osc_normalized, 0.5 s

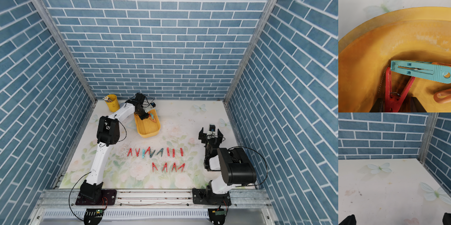R 359 -341 128, 97 -22 -13, -20 -97 11, 92. L 560 105 20, 36 -23 -91, -82 -54 -19, 31. Camera -127 -67 879, 64 -1 -77, 0 -100 1

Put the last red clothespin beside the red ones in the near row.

[0.000, 0.000, 0.000, 0.000, 0.000, 0.000, -1.00, 0.007, 0.019, 0.065, -0.011, -0.023, 0.004, 1.00]
